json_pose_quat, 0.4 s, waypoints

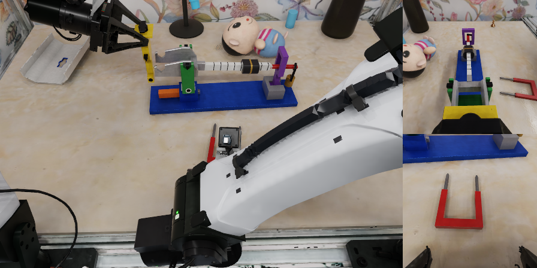R 148 -22 46, 83 -20 -52, -18 -98 10, 87. L 390 143 184, 4 -94 -35, -100 -4 -1, 43. Camera -111 36 481, 63 -1 -77, -2 -100 -1
{"right": {"position": [0.148, -0.022, 0.046], "rotation": [0.086, 0.869, -0.053, 0.484], "gripper": 0.087}, "left": {"position": [0.390, 0.143, 0.184], "rotation": [0.394, 0.591, -0.570, 0.414], "gripper": 0.043}}

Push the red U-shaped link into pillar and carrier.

{"right": {"position": [0.152, -0.006, 0.046], "rotation": [0.042, 0.867, -0.074, 0.492], "gripper": 0.086}, "left": {"position": [0.391, 0.143, 0.184], "rotation": [0.394, 0.590, -0.570, 0.414], "gripper": 0.028}}
